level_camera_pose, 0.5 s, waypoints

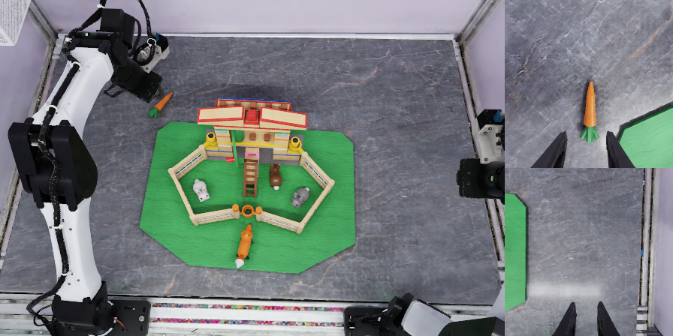R 385 676 252, 0 93 37, 100 1 -3, 20. L -259 791 527, 17 95 25, 86 -1 -52, 38. Camera 863, -2 93 38, 100 2 0
R596669313500593537600501497020 L435698382517595525586499448038

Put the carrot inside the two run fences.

R597666315501591541600500498022 L437703383517595527584500446039
